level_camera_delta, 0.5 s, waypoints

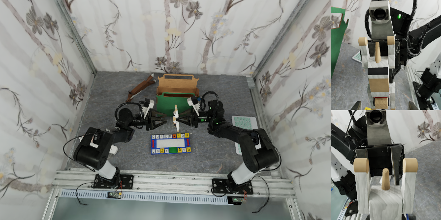R 67 771 403, -100 3 -2, 0 47 88, 25. L -6 765 395, 100 -5 5, 3 -41 -91, 46. Camera 974, 0 86 50, 100 0 0

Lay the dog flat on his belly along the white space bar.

R499492501505499502475 L500503499499500500501
